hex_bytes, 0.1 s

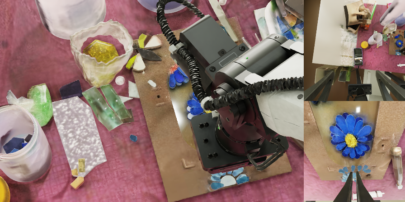R 103 750 234, 0 100 1, 97 -1 23, 8. L -258 466 42, -16 88 44, 94 0 35, 94. Camera 772, 0 92 38, 100 0 0

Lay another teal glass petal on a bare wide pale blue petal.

7FF7FB7FB800800800F23800800800800800800000
